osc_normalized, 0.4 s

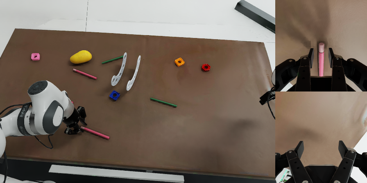R 436 -565 158, 0 0 -100, 42 -91 0, 76. L 304 266 23, -6 -22 -97, 96 -29 0, 34. Camera 14 -5 929, 48 2 -87, 6 -100 1

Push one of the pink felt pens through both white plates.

[0.000, 0.000, 0.000, 0.000, 0.000, 0.000, -0.76, -0.002, 0.003, -0.014, -0.002, -0.003, 0.001, 0.25]
